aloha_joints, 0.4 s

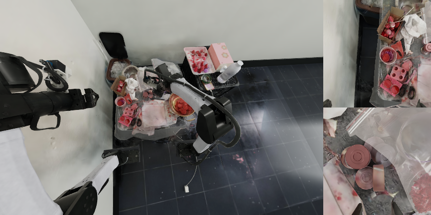R joints 23 113 84 -38 -16 -35, 403 -9 72, 24 40 -88, 88 -48 1, 30. L joints 13 78 100 -83 6 10, 282 276 306, 49 1 -87, 2 -100 0, 92. Camera 112 2 654, 28 -8 -96, -11 -99 5
[0.221, 1.356, 1.741, -1.457, 0.109, 0.178, 1.00, 0.396, 1.974, 1.463, -0.670, -0.276, -0.613, 0.33]

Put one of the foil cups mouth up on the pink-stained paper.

[0.221, 1.356, 1.741, -1.457, 0.109, 0.178, 1.00, 0.400, 1.991, 1.478, -0.655, -0.285, -0.615, 0.33]
